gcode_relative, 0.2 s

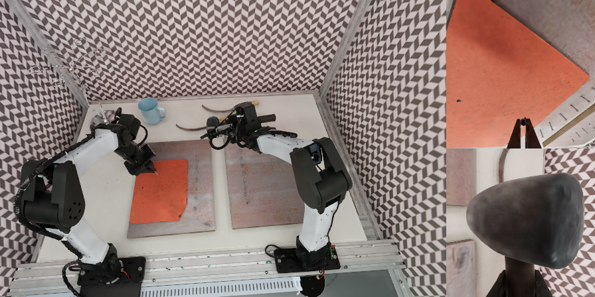R 478 -85 127, 71 39 -59, 61 8 79, 24. L 322 200 81, 1 -31 -95, 57 -78 26, 5. Camera -97 -43 847, 54 -2 -84, -5 -100 -1

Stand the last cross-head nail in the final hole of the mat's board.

T1 G91 G1 X0.0 Y0.0 Z0.0 A0.0 B0.0 C0.0 S0.0
T2 G91 G1 X12.2 Y-16.7 Z7.4 A1.6 B-9.1 C-8.9 S0.0
